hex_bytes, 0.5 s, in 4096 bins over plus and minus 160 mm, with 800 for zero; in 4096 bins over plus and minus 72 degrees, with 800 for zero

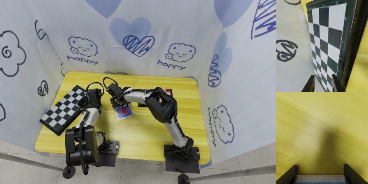R -108 875 494, -17 91 37, 92 1 38, 75. L -342 794 431, -74 54 40, 45 84 -31, 27. Camera 889, 2 83 55, 100 -2 0

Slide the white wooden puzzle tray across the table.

6268027368B5808659366800800800800800800B28
